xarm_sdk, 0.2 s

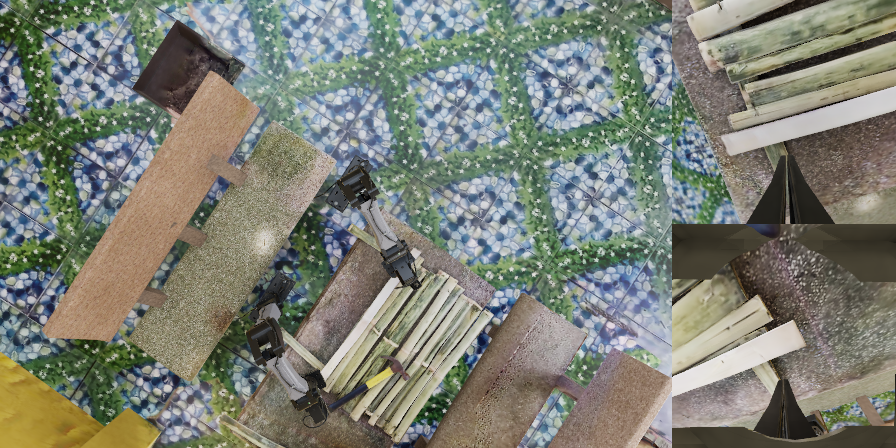R 272 -399 75, 1 -1 -100, -51 -86 1, 1. L 317 109 85, 31 -12 -94, -32 -95 2, 3. Camera 73 126 2012, -2 -1 -100, 83 55 -2
right.set_servo_cartesian([271.9, -399.5, 75.2, 179.7, -1.0, -30.7])
right.set_gripper_position(11)
left.set_servo_cartesian([317.5, 109.4, 85.2, 179.0, -19.3, -18.5])
left.set_gripper_position(30)

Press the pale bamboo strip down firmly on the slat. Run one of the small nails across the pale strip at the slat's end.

right.set_servo_cartesian([272.1, -399.5, 75.2, 179.7, -1.1, -30.7])
right.set_gripper_position(0)
left.set_servo_cartesian([324.4, 72.3, 89.2, 179.1, -24.7, -25.9])
left.set_gripper_position(27)
